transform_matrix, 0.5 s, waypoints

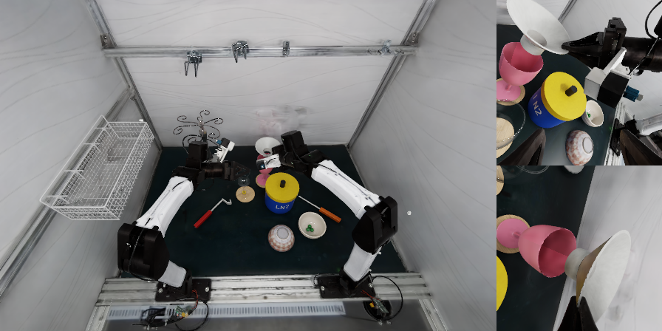R 453 -56 254, 71 32 -62, 57 26 78, 3. L 354 80 282, 25 -91 -32, -64 -41 65, 72. Camera -131 64 888, 64 -1 -77, -2 -100 0
right matrix: -0.414 0.569 0.711 0.453 0.910 0.258 0.323 -0.056 0.000 0.781 -0.625 0.254; gripper: 0.003
left matrix: 0.727 -0.638 0.254 0.354 -0.040 -0.408 -0.912 0.080 0.686 0.653 -0.322 0.282; gripper: 0.072

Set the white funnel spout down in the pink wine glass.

right matrix: -0.402 0.590 0.700 0.455 0.916 0.257 0.309 -0.055 0.003 0.765 -0.644 0.238; gripper: 0.000
left matrix: 0.729 -0.634 0.257 0.354 -0.036 -0.411 -0.911 0.080 0.684 0.655 -0.323 0.282
